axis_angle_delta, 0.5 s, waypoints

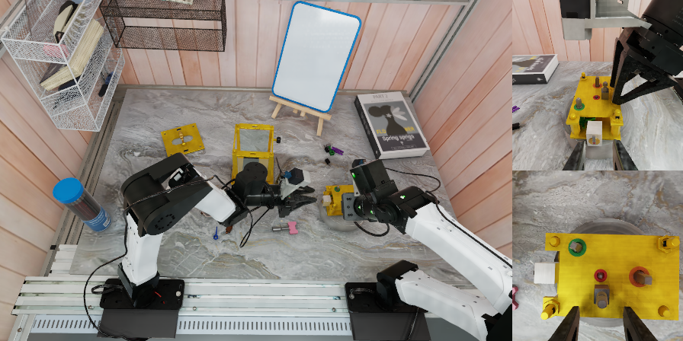R 216 -229 104, 46 4 -88, 9 -100 0, 35. L 235 -120 120, 11 -98 -16, -99 -11 -1, 23. Camera -151 41 839, 54 -2 -84, 1 -100 2

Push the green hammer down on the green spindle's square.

right position: 4.6 0.7 3.5; rotation: 0.03 -0.82 -0.57 2.7; gripper: 7.0
left position: -0.1 0.0 0.1; rotation: -0.56 -0.70 -0.44 0.2; gripper: 2.4
